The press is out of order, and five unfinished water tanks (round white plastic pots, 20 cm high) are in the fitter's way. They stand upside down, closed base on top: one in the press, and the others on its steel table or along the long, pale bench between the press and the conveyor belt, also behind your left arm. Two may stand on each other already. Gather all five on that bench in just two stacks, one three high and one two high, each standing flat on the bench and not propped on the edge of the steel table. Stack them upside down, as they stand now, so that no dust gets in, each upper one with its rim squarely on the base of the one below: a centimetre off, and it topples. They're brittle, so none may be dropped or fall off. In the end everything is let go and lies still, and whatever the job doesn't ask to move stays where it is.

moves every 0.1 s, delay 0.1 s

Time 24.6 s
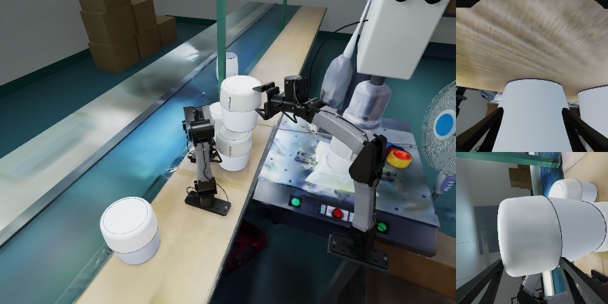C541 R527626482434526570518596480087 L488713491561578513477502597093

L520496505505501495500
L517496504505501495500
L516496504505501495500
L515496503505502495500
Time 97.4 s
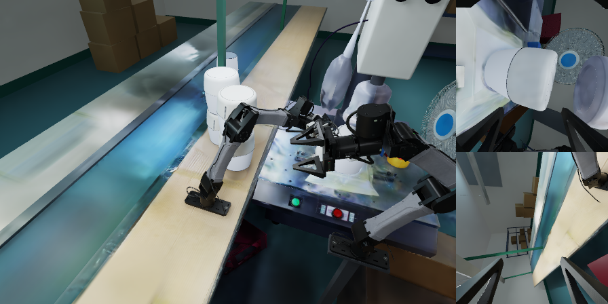C541 R540607375404526508526597502091 L616674484592539496540408500092

L502496500
hold
L500502499
L500503499
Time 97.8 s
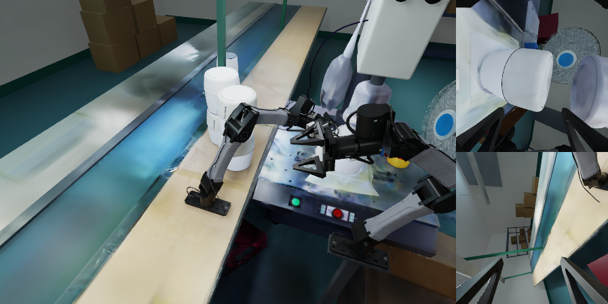C541 R540607375404526508526597502091 L617672484593538496538407498092

L500503499
L500503499
L499502499
L499502499
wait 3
L502503497
L504504496
L509505496500501500500
L513506499
L515506502500501498500
L515504503501500496500
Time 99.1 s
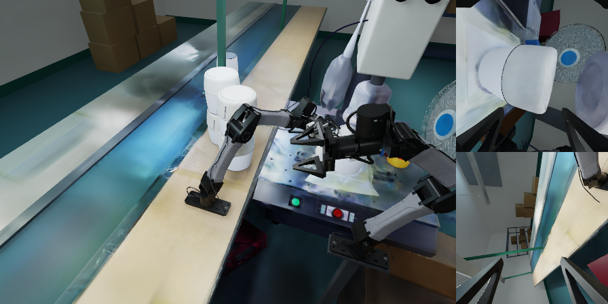C541 R540607375404526508526597502091 L619675483592539494539408498092

L513503503501500495500
L511502502501500494500
L509501502500499494500
L506502502500499494500
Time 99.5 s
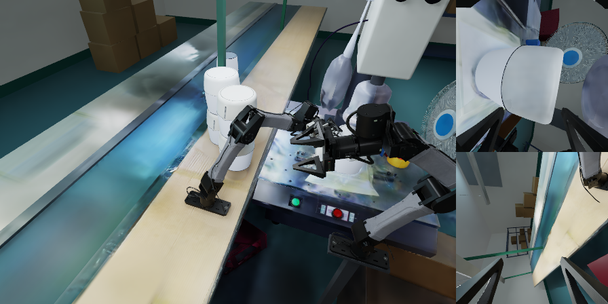C541 R540607375404526508526597502091 L623678483593537494537407497092

L503505501499499495500
L501511499497498496500
L500516498496498498500
L499517498496499500500
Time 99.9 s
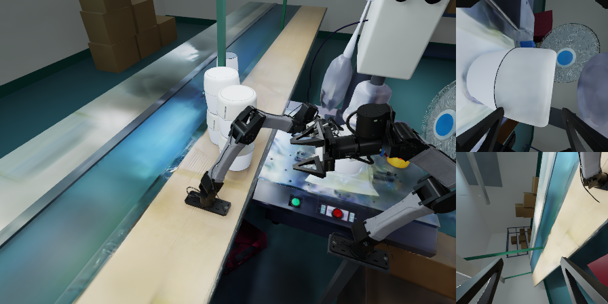C541 R540607375404526508526597502091 L624678483595531495531405495092

L499513499497499500500
L499510500497499500500
L498510500497499501500
L498510500496499501500
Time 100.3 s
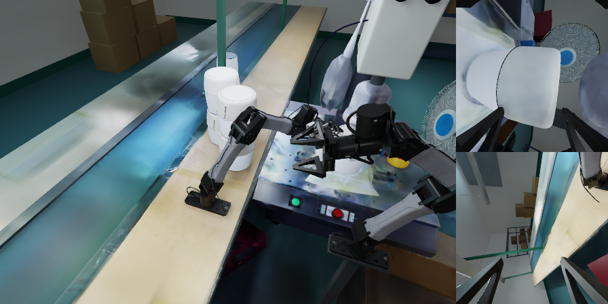C541 R540607375404526508526597502091 L624679483595530495530405495092

L498511500496499501500
L498511500496499501500
L498510500497499502500
L499506501
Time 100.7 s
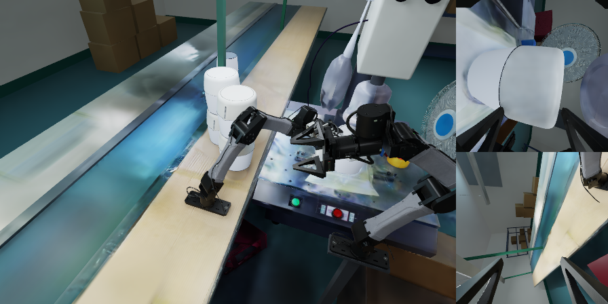C541 R540607375404526508526597502091 L624680483595531494530405497092

hold
hold
hold
L500498502500499497500
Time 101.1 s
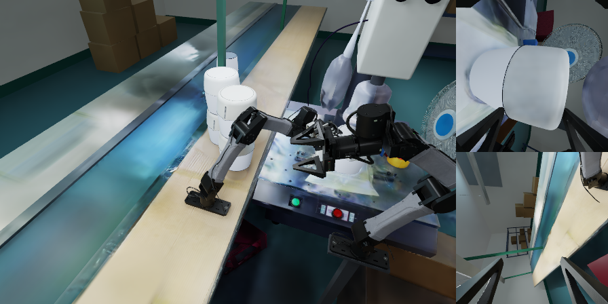C541 R540607375404526508526597502091 L624681483595531494531405499092

L502496503501498495500
L502497502501498494500
L502496502501498494500
L501498502501498495500
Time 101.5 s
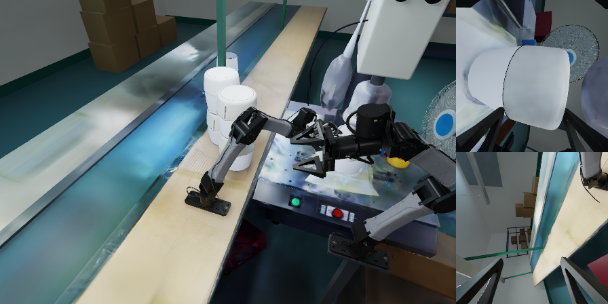C541 R540607375404526508526597502091 L624682483596528495528404499092

L501499502501499496500
L501499502501499497500
L501500502
hold
